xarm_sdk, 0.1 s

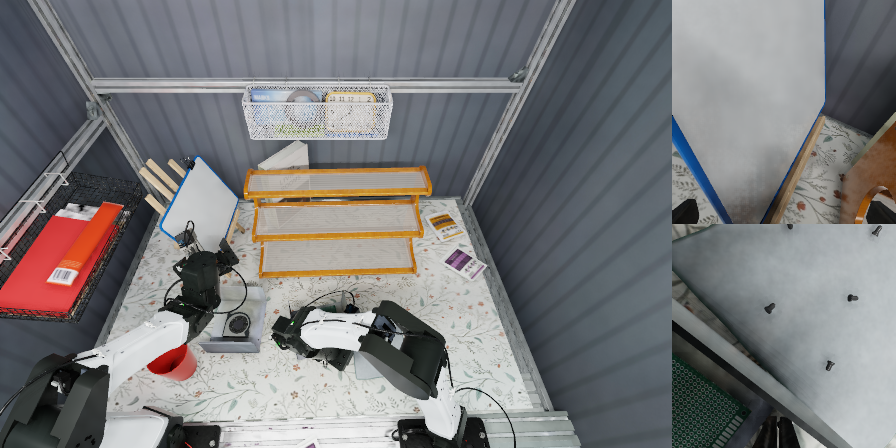R 196 -91 19, 20 -45 -87, -61 -75 24, 3. L 407 269 190, 92 29 -28, 35 -91 21, 92. Camera -79 -46 880, 63 -3 -77, -3 -100 1
right.set_servo_cartesian([196.4, -90.5, 18.9, 164.4, -25.2, -32.5])
right.set_gripper_position(28)
left.set_servo_cartesian([407.2, 269.3, 190.5, 143.2, -69.6, 56.1])
left.set_gripper_position(850)

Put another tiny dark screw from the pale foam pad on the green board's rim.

right.set_servo_cartesian([199.3, -77.1, 33.3, 159.4, -16.0, -10.7])
right.set_gripper_position(0)
left.set_servo_cartesian([407.3, 269.4, 190.7, 143.1, -69.6, 56.3])
